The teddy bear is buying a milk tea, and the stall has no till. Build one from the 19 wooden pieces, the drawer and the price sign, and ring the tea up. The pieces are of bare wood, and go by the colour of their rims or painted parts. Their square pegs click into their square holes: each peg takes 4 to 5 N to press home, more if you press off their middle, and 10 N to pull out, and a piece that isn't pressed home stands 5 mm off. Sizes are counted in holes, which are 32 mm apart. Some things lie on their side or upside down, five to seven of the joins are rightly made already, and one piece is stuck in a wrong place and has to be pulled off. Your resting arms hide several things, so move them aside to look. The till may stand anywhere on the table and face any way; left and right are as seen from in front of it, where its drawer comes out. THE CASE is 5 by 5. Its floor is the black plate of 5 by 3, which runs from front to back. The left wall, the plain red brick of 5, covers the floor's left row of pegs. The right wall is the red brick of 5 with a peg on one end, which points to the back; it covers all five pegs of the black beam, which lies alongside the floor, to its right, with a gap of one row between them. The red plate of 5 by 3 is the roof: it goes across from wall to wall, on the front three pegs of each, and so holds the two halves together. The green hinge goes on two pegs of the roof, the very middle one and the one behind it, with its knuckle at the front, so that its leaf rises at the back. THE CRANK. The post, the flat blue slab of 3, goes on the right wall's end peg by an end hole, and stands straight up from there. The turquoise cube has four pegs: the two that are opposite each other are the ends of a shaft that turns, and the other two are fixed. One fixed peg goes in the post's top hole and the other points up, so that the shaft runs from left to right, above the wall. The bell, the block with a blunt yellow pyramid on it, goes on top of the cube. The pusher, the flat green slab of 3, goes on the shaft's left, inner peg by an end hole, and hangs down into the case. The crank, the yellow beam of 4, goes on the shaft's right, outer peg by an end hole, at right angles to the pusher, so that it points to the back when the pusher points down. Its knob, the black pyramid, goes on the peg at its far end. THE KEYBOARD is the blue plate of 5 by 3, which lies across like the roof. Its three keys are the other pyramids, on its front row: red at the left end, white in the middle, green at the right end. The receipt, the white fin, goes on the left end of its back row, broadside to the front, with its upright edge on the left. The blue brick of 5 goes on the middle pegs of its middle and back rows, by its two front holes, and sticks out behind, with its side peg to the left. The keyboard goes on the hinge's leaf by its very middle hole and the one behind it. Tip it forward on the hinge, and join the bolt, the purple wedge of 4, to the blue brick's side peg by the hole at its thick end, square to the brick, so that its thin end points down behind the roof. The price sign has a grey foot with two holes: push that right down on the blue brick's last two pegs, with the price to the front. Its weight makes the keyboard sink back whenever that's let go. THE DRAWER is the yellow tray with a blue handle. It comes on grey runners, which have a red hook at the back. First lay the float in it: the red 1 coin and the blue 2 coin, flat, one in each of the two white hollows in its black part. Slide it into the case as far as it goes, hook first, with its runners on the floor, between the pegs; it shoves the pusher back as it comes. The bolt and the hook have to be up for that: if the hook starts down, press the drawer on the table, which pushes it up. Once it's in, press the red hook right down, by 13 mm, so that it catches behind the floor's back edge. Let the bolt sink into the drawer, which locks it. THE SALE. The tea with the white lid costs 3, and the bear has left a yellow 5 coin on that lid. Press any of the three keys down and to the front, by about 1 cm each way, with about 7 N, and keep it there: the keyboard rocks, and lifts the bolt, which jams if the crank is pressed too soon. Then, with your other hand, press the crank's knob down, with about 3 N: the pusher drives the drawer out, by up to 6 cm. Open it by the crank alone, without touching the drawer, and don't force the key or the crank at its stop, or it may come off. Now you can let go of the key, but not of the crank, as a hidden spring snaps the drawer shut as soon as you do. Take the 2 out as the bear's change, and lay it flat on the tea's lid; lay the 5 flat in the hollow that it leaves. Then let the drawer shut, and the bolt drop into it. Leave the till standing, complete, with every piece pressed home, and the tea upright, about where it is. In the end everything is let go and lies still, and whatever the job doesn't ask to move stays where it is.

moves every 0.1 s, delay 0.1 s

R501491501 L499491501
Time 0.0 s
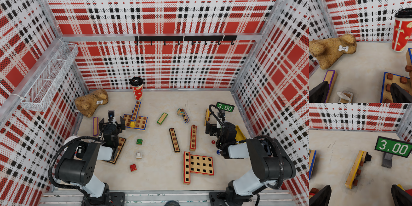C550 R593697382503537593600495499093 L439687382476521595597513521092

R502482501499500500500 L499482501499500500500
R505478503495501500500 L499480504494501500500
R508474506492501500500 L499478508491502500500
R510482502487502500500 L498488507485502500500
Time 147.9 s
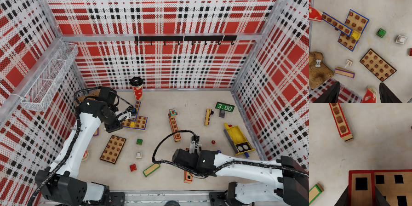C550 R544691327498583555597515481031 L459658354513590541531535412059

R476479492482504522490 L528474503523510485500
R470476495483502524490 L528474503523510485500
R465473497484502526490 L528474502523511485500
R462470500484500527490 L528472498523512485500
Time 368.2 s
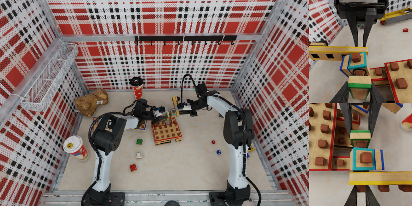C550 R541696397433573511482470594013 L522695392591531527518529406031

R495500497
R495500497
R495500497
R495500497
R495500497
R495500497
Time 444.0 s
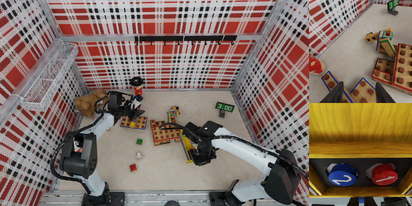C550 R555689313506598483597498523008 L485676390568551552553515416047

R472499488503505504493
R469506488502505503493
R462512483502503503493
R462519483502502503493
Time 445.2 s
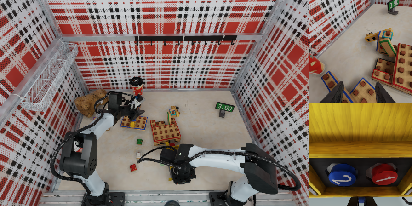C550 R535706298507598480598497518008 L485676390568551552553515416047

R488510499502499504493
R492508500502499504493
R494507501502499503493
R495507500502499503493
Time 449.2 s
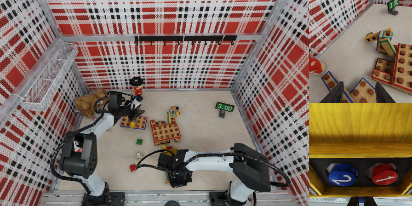C550 R532714297503598482598500518008 L485676390568551552553515416047

R502507500
R502507501
R502506500
R503506500
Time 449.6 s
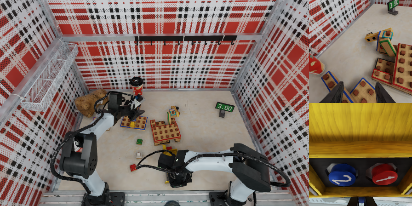C550 R532715297502598482598501518008 L485676390568551552553515416047

R503505500
R503505500
R503505500
R503505500
R503505500
R503505500
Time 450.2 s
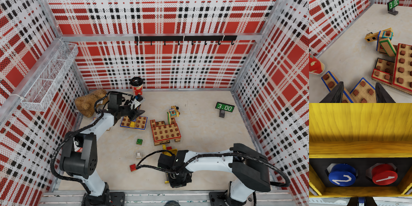C550 R532716297502598482598501518008 L485676390568551552553515416047

R503504500
R503503500
R503503500
R503503500
R502503500
R502502500
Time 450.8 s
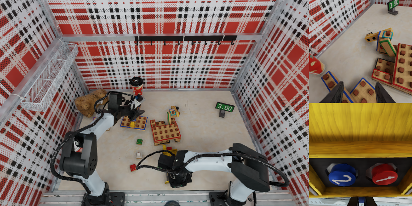C550 R532716297503598482598500518008 L485676390568551552553515416047

hold
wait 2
R501501500500500500518
R500500500500500500518
R500499500507500501515
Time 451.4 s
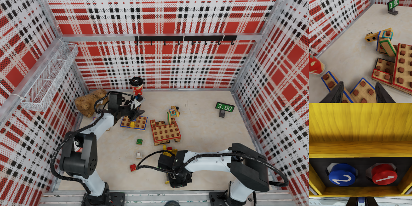C550 R532716297503598483598500518024 L485676390568551552553515416047

R499498500514500503500
R499497501520500504500
R496493505523502507500
R494492509525503508500
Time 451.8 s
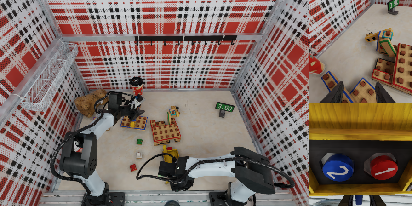C550 R533717296504600495598497521025 L485676390568551552553515416047

R495492510525504508500
R495493511526504508500
R495492511526504508500
R495492512526504508500
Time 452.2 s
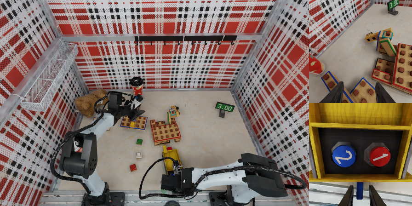C550 R533717296499598519598497522025 L485676390568551552553515416047

R494491512527504509500
R495491512527504509500
R495491511527504509500
R496492512527504509500
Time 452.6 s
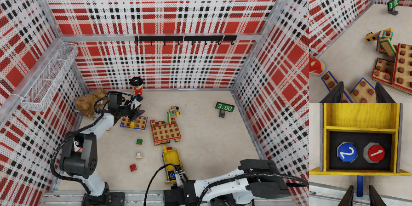C550 R533716296492589545598497522025 L485676390568551552553515416047

R498494512527504508500
R500494512527504507500
R499493511527504508500
R499492511528504508500
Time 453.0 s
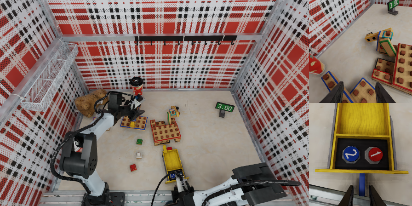C550 R532716297489575565598497521025 L485676390568551552553515416047

R499492510528503508500
R499492509525503508500
R498490508521502508500
R496488507515502507500
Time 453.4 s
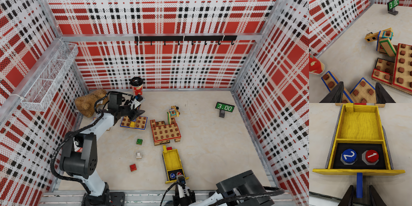C550 R533717298487559579598497519025 L485676390568551552553515416047

R496489506510501504500
R498490505506501502500
R499493504505500500500
R500494503504500499500
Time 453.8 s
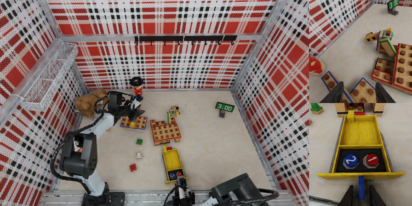C550 R532716299485553584598501517025 L485676390568551552553515416047

R500494503504500499500
R500495503504500499500
R500495503503500498500
R500495503503500498500
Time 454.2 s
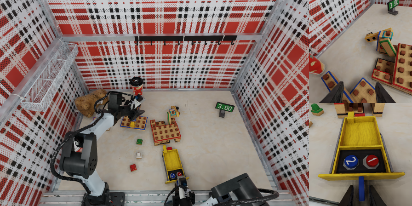C550 R532716299485552584599502517025 L485676390568551552553515416047

R500495503503500498500
R500495503503500498500
R500495503503500498500
R500495503503500498500
R501496502503499498500
R501497502
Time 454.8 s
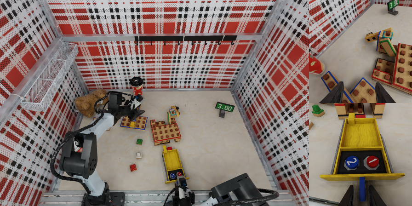C550 R531715299485551585598501517025 L485676390568551552553515416047

R502499501
R502499501
R502500501
hold
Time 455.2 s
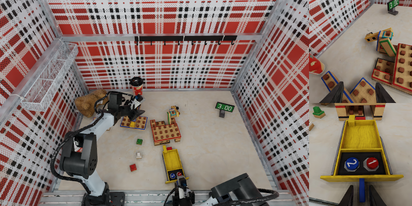C550 R532715300485550585598500518025 L485676390568551552553515416047

R501500501501500499476
R501500501501500499476
R501500501500500499490
R501500501500500500493
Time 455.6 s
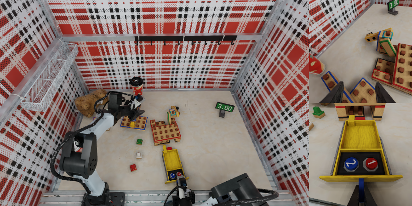C550 R532715300485550585598500518008 L485676390568551552553515416047

R501500501500500500493
R501500500500500500493
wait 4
R502498500501500500493 L507502503493497499510
R502495499502499500493 L513504507485494498510
R502495499 L517505510479490498506
R502496499 L520510509475488498500
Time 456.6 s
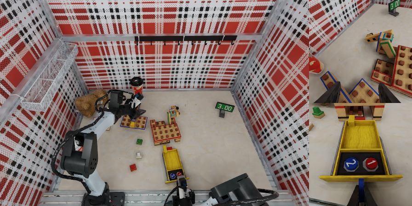C550 R532714300485550585598500518008 L487674393567553551556508417057

R501496500 L518516504472486500500
R501496500 L515520502470485501500
R501496500 L514520500470484502500
R501496500 L514520498471483502500
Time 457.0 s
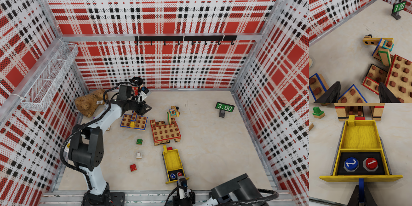C550 R532714300485550585598500518008 L494675395563564544564489424057

R500496500 L514521495471482503500
R500496500 L514521493471482504500
R500496500 L514520492472481506500
R500497500 L513520489473480507500
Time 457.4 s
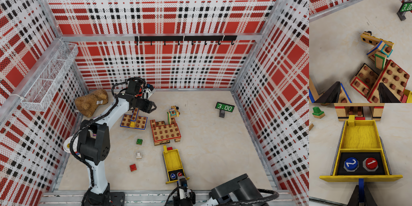C550 R532714299485550586598499518008 L500677395557573538573475437057

R500497500 L511521486473480508500
R499497500 L510521484473479509500
R499497501 L508521483474479511500
R499497501 L507522480475478512500
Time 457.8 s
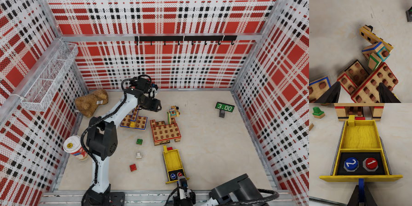C550 R532714299485550586598499518008 L506679394548582530583467456057

R499497501 L505522477476478514500
R499497501 L503522474477477515500
R499497501 L501521473479477516500
R499497501 L499521471479477517500
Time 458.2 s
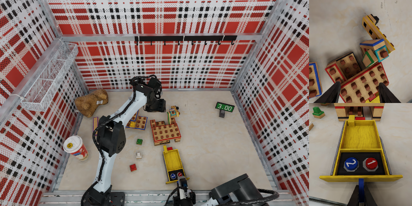C550 R532714299485550586598499518008 L512682389537591521592468478057

R499497501 L497521470481477519500
R499497501 L495522469482476520500
R499497501 L492525468483478521500
R500497500 L489525470485480521500
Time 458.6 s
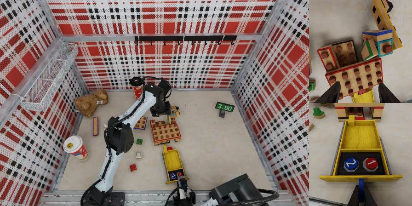C550 R532714299485549586598499518008 L516685382522597513597477500057

R500498500 L487523475488483520500
L485518481491488516500
L485517487493492513500
L486516491494495511500
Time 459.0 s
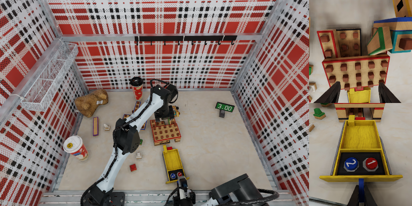C550 R532714300485549586598499518008 L516689377509599506598490516057

L488518493495496509500
L489520494495497509500
L490521493494498509500
L491521494495499509500
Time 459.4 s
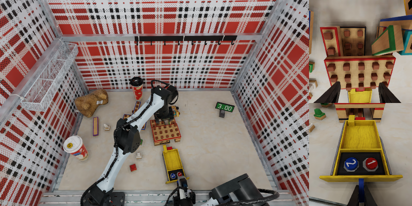C550 R532714300484549586598500518008 L516691376507600504598492518057

L491520494495499508500
L491515494496499508500
L491512494496499507500
L491511494496499507500
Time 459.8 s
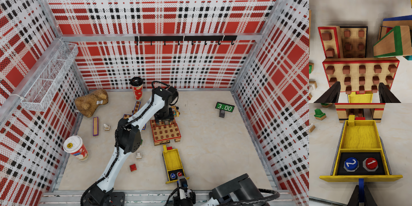C550 R532714300484549586598499518008 L516693376506600503598494518057

L491511494496499507500
L491511494497499507500
L491510494497499507500
L491510494497499507500
L491510494497499507500
L491510494497499507500
L491510494497499507500
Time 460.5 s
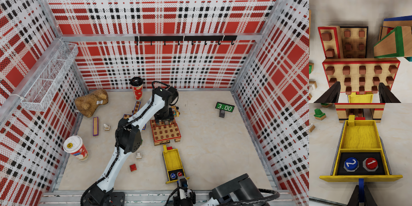C550 R532714300484549586598499518008 L515693377505600503598494519057

L492510494496500506500
L494509494497500505500
L496506496498500503500
L498501498
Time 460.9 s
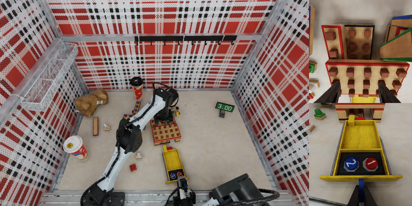C550 R532714300484549586598499518008 L514696376501600500598499519057

L499500498
L499499498
L499499498
L499499498
L499500498
L499499498
L499499498
L499500498
L499500498
L499499498
L499499498
L500502498
L500505497
L500508497
L502508499
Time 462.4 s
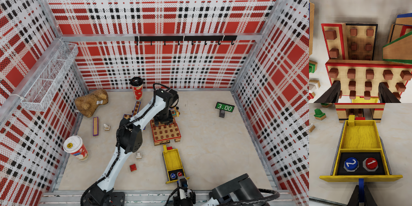C550 R532714300484549586598499518008 L513699374498600498598502519057

L503503503
L504500504503501498500
L503496504503501497500
L503496504503501497500
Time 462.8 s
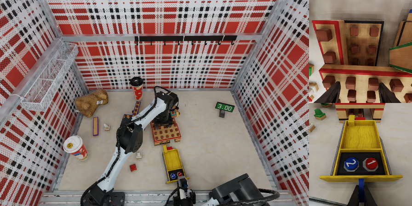C550 R532714300484549586598499518008 L513703374498600497598503519057

L502498502503501498500
L502497502503501498500
L502499502503501498500
L502498502
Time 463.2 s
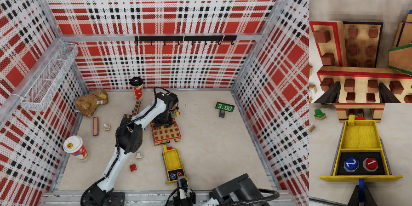C550 R532714300484549586598499518008 L513703374498600498598502519057

L502498502
L502498502
L502498502
L502498502
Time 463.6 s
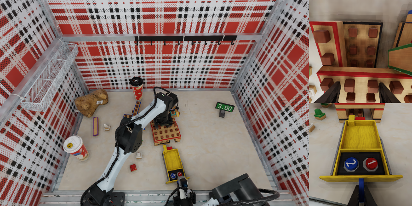C550 R532713300484549586598499518008 L513703374499600498598502519057

L502498502
L502498502
L502498502
L501498502
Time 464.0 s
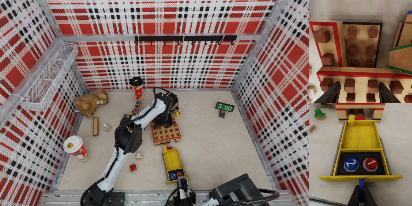C550 R532713300484549586598499518008 L513703374499600499598502519057

L501498501
L501498501
L501498501
L501498501
L501498501
L501498501
L501498501
L501498501
L501498501
L501498501
L501498501
hold
L499498499
L498498498
